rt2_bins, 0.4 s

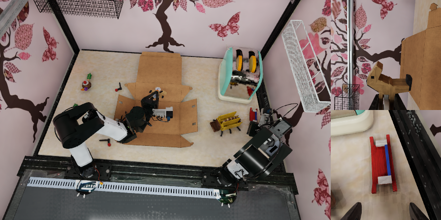R 258 -480 39, 69 -11 -71, -16 -99 -1, 58. L 325 21 171, 94 -35 0, 0 0 -100, 17. Camera -184 -35 915, 50 1 -87, 6 -100 2

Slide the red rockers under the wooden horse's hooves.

0 134 127 122 128 127 128 92 128 128 128 128 128 128 230
